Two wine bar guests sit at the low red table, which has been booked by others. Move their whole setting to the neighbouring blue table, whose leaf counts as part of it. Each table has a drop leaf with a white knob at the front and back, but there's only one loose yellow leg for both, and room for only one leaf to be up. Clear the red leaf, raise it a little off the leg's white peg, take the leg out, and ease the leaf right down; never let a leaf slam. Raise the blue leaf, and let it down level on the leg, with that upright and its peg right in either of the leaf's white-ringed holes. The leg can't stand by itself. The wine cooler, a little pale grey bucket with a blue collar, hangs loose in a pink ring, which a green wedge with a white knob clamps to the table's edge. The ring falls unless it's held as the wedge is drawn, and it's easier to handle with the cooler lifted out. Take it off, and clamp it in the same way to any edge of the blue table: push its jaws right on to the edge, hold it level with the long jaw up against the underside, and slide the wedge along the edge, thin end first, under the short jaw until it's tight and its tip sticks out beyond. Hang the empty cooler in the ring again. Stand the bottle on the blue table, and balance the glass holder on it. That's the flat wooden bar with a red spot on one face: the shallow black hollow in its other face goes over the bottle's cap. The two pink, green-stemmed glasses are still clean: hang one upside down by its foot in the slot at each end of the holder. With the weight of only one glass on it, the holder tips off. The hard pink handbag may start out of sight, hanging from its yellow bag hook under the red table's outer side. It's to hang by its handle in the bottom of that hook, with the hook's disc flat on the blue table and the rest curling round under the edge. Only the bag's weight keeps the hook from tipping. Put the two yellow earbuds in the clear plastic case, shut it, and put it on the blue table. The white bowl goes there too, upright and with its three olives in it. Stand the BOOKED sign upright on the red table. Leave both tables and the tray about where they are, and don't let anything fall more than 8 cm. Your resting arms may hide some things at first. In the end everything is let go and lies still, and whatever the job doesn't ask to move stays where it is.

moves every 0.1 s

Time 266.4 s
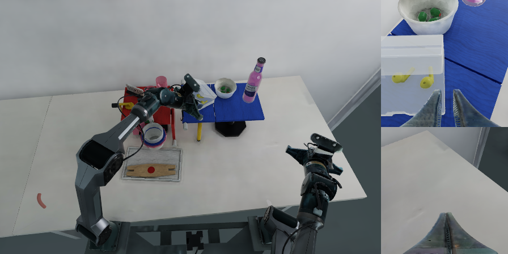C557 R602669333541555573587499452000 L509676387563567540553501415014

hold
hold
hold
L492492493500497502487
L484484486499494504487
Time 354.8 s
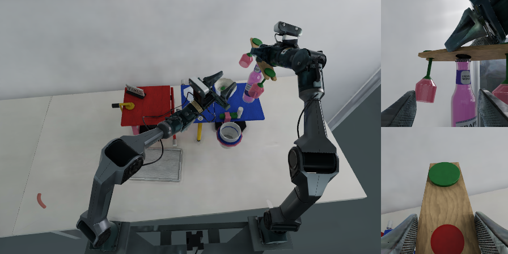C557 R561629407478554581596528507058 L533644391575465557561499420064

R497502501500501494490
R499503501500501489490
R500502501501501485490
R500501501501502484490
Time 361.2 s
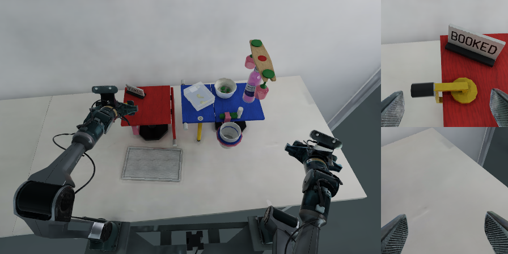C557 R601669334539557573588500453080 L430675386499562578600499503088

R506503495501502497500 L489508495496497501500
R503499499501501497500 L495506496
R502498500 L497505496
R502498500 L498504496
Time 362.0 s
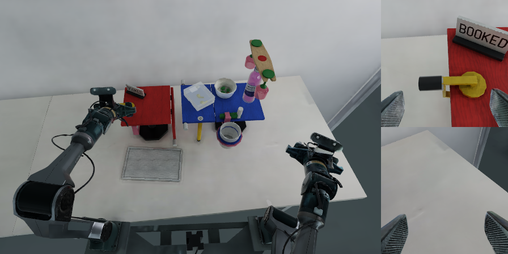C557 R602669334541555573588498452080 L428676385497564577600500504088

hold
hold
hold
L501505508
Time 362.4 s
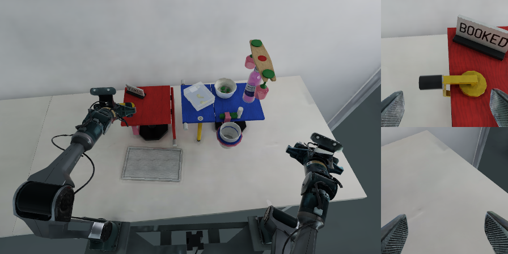C557 R602669334541555573588498452080 L428677385497564577600500504088

L501510517
L501514522
L502513525
L502509523503500500500
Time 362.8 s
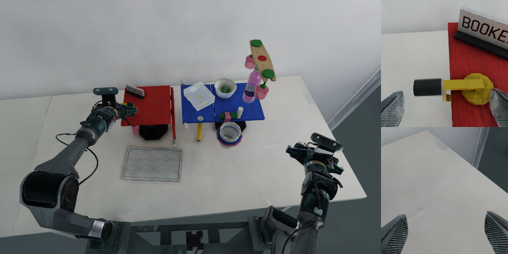C557 R602669334541555573588498452080 L428682389497566575600500505088

L501506520504500500500
L501502515504501500500
L501499511503501500500
L502498508
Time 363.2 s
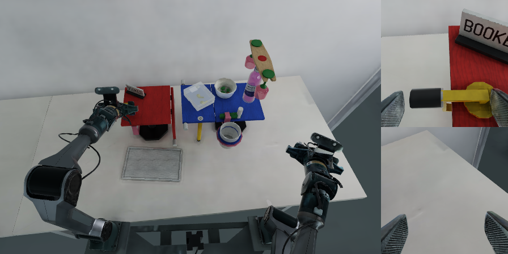C557 R602669334541555573588498452080 L428684392496565576600500505088

L502498507
L502497506
L501498506
L501498505
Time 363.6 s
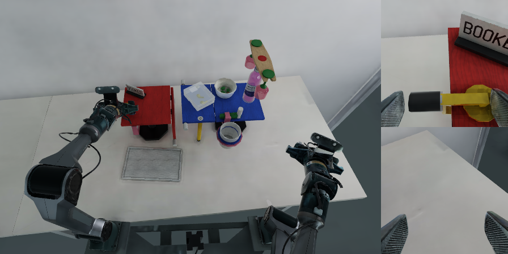C557 R602669334541555573588498452080 L428684393496565576600500505088

L501498504
L501498502
hold
hold
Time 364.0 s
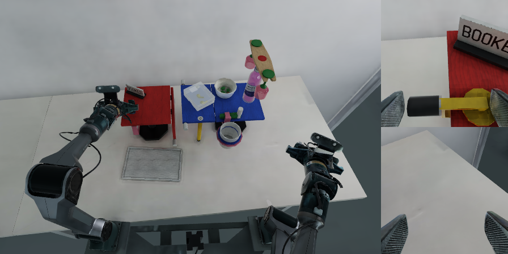C557 R602669334541555573588498452080 L428683393497564577600500504088

L500500500500500500472
L500500500500500500472
L500500500500500500484
L500500500500500500488
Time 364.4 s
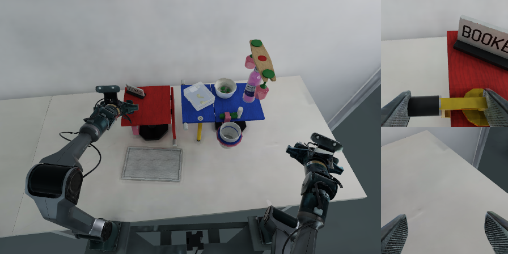C557 R602669334541555573588498452080 L428683393497564577600500504073

L500500500500500500488
L500500500500500500488
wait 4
L499496494
L497493487
L496493478
L495493471
L496494469
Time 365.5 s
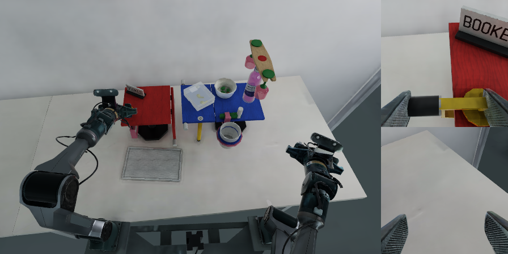C557 R602669334541555573588498452080 L427683387497564576600500504073

L497495468
L498495469
L498495469
L499495469
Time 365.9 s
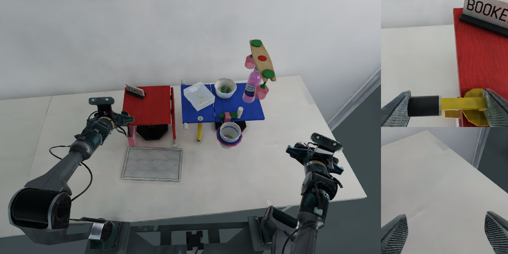C557 R602669334541555573588498452080 L426682378496564576600500505073

L501495468
L501496467
L501496465
L513495465498501498490
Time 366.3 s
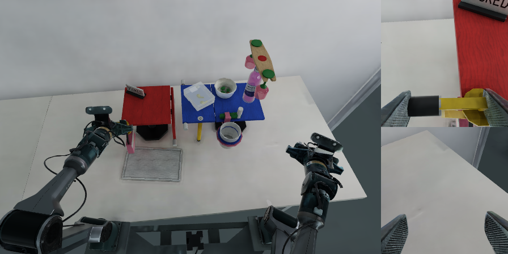C557 R602669334541555573588498452080 L427681367496564577600500505073

L525493465496501495490
L540493469494502494490
L549495471493501492490
L554497476493503495490
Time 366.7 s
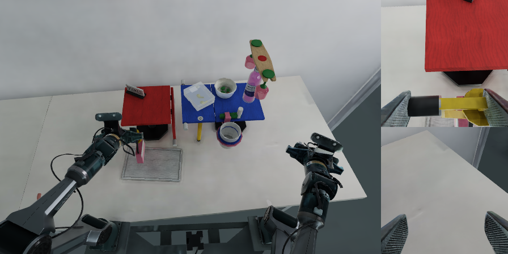C557 R602669334541555573588498452080 L440681358502569572600495502073

L555496482495504499490
L555496484497506503490
L554498483498506506490
L553497482499504504490
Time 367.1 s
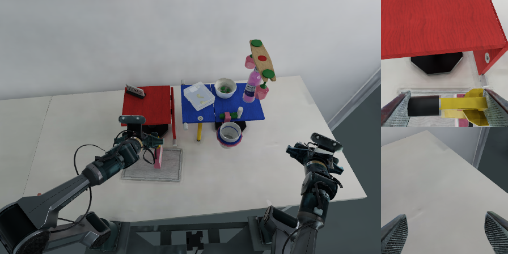C557 R602669334541555573588498452080 L459680353506572569600497494073

L553494483
L553494491501498498490
L553495498502494496490
L549499510505491498490
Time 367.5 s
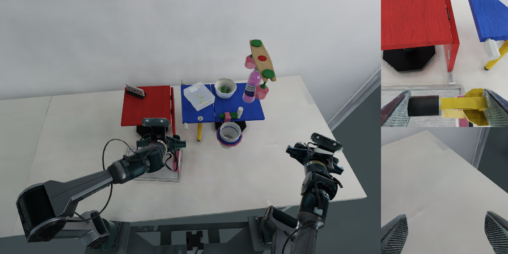C557 R602669334541555573588498452080 L478680351507572569600495495073

L545501517508489501490
L533502519509490504490
L523501518510492505490
L510498512507494504490
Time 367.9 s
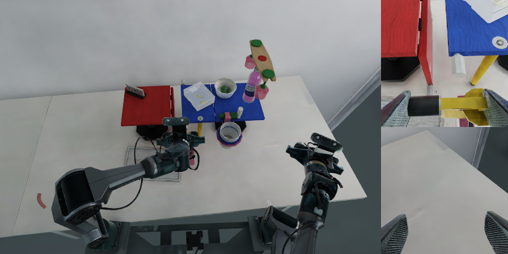C557 R602669334541555573588498452080 L491683357500567575600498502073

L502495506505496503490
L497494502503498502490
L496493500502498501490
L496494500
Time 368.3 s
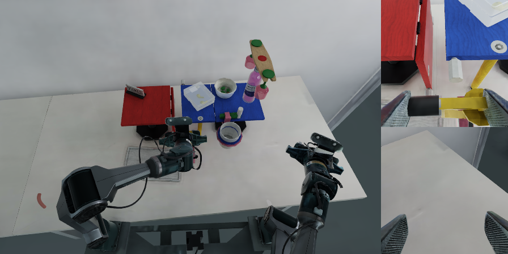C557 R602669334541555573588498452080 L492683358498565576600499504073

L496494500
L497495500
L499495500
L500496500
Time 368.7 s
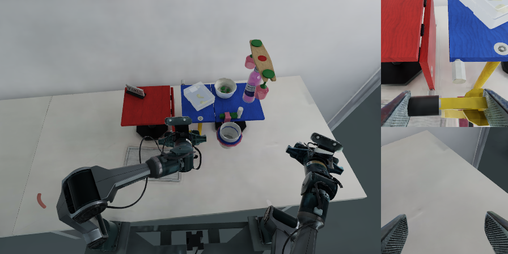C557 R602669334541555573588498452080 L491682358496565576600500505073

L500497500
hold
hold
L499499510
L500498520500501501490
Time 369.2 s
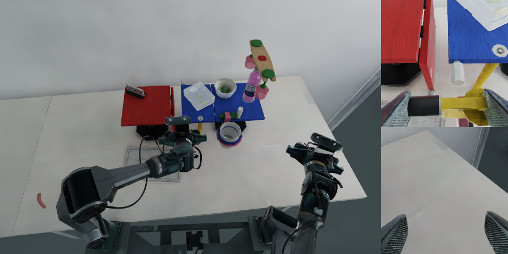C557 R602669334541555573588498452080 L491681359496564577600499506073

L500499529
L500502534499502502490
L501504535499502502490
L503504534498503502490
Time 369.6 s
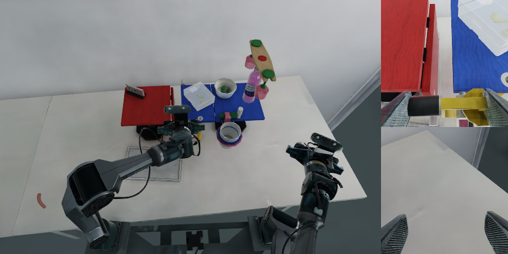C557 R602669334541555573588498452080 L490679369494563577600502506073

L504505532498503501490
L504505531497503501490
L503507526498502501490
L503508521
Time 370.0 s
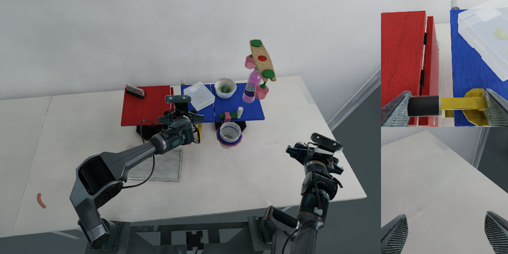C557 R602669334541555573588498452080 L489679379493564577600504505073

L504511515
L504512512
L504511507498502499490
L504508504498502499490
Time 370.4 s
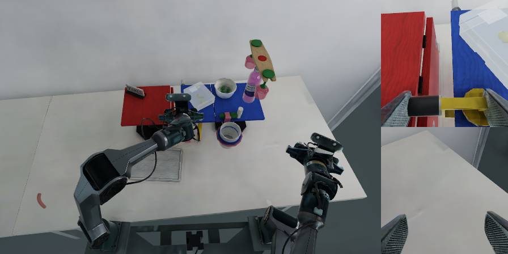C557 R602669334541555573588498452080 L489681382493564576600504506073

L504506503
L504505502
L504505502
L504506502
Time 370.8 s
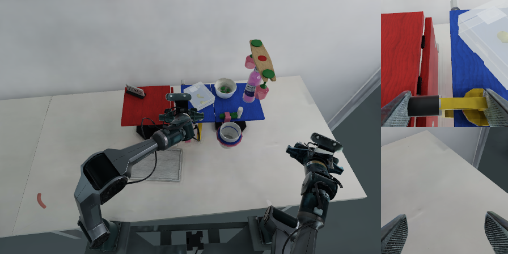C557 R602669334541555573588498452080 L490681382494564576600504505073

L503505501
L502503501
hold
hold
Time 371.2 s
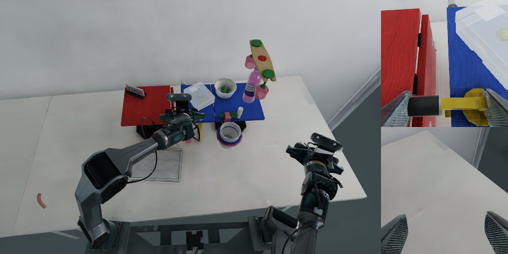C557 R602669334541555573588498452080 L490682382495565576600503504073

hold
hold
L500499500500500500524
L500499500500500500524
L499500499500500500517
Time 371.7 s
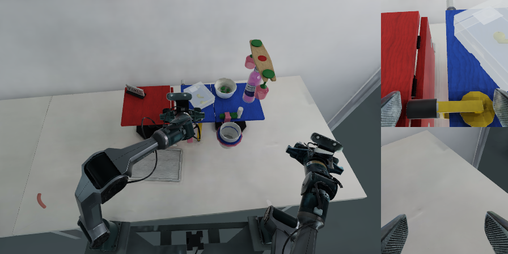C557 R602669334541555573588498452080 L491682383495565576600503504095

L498502499
L498502499
L498502498
L498496491
L499489483
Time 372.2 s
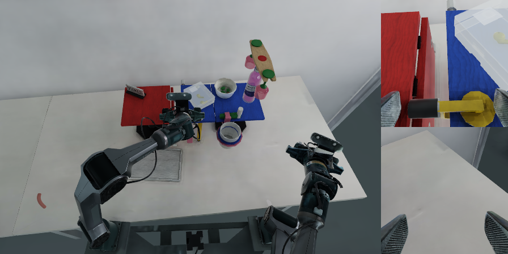C557 R602669334541555573588498452080 L490681382496565576600502504096

L499486480
L500487479
L499494485
L498499490
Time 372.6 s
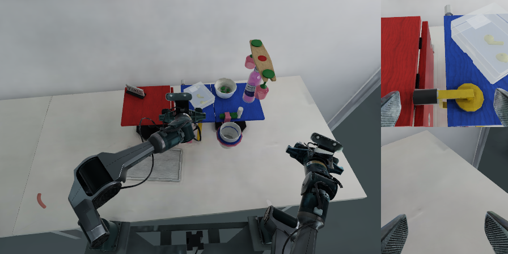C557 R602669334541555573588498452080 L491676378497564577600501503096

L497503494
L497503495
L498503496
L498503496
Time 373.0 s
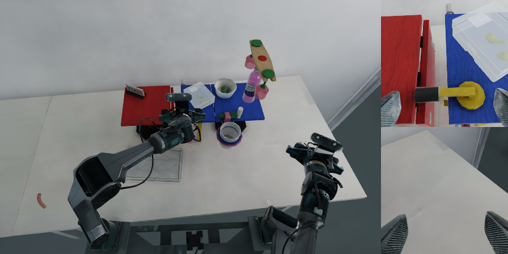C557 R602669334541555573588498452080 L491676377496564577600502503096

L499503497
L499502498
hold
hold
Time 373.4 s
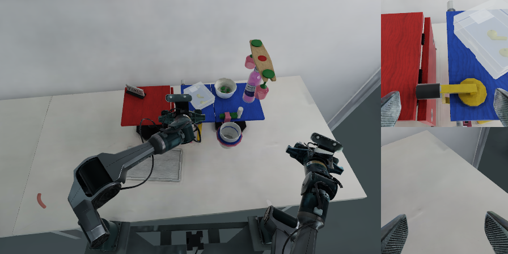C557 R602669334541555573588498452080 L491676377495565576600502504096

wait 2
L488497494498501499500
L476494489495501498500
L455492480492501496500
L439491476490501495500
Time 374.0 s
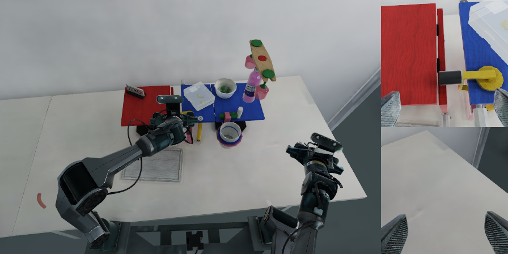C557 R602669334541555573588498452080 L481674371497570572600502503096

L427494473490500494500
L423496472491500493500
L422498472495499492500
L422499472497498492500
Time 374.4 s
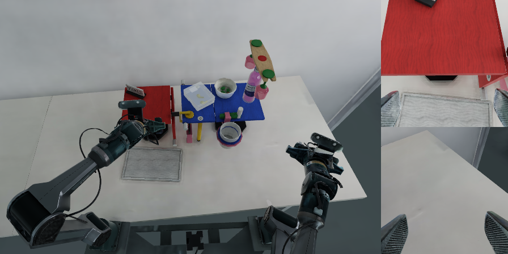C557 R602669334541555573588498452080 L454673359500577564600495506096

L423498471502495493500
L423496469505493494500
L423495468510490497500
L423494467512488499500
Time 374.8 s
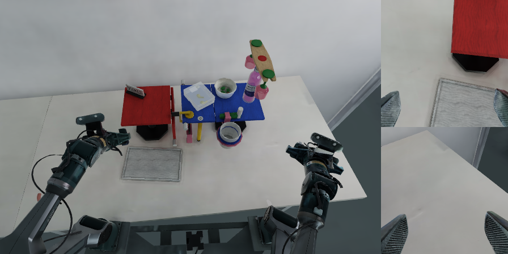C557 R602669334541555573588498452080 L426672347497574567598489516096

L425494467514484503500
L425493468515481506500
L434493471514481508500
L442492473513482509500
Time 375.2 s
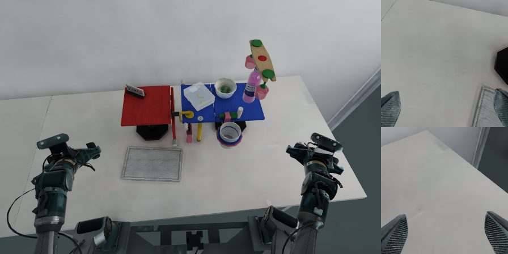C557 R602669334541555573588498452080 L403672333478564573593492536096

L457492480511486509500
L467492485509488508500
L481494493506493505500
L490494499504496503500
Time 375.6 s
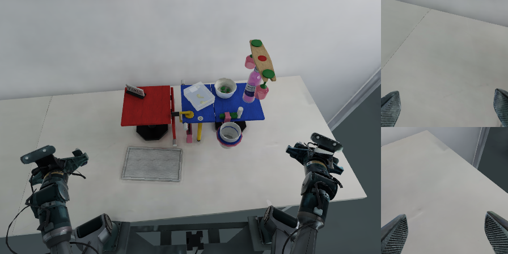C557 R602669334541555573588498452080 L394671327465557574589496546096

L495494502503498502500
L496494503503499501500
L496495503503499501500
L497495504503499501500
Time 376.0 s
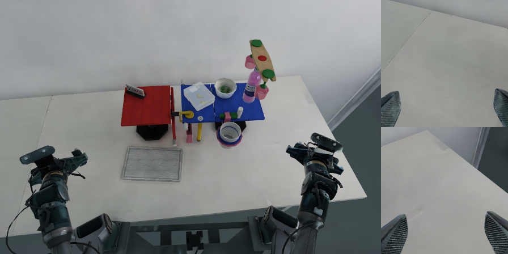C557 R602669334541555573588498452080 L394670328464556575589496546096

L497496503
L498498502
hold
hold
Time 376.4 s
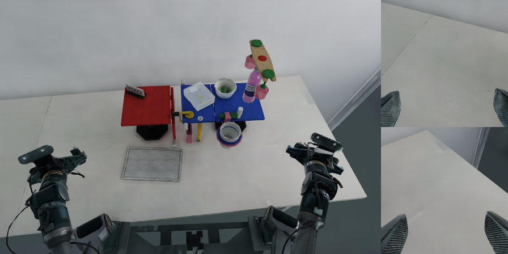C557 R602669334541555573588498452080 L393669328463554575588495547096

hold
hold
hold
hold
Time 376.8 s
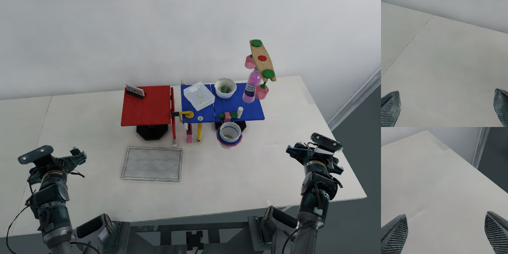C557 R602669334541555573588498452080 L393669328463554575588495547096

hold
hold
hold
hold
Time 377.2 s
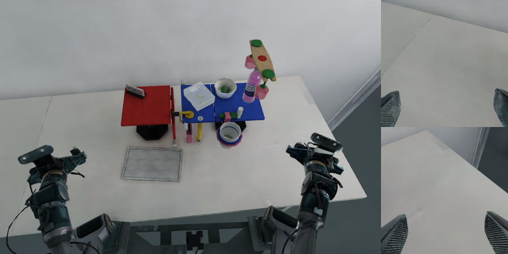C557 R602669334541555573588498452080 L393669328463554575588495547096

hold
hold
hold
hold
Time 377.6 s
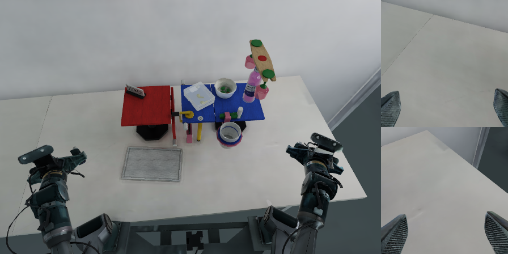C557 R602669334541555573588498452080 L393669328463554575588495547096

done
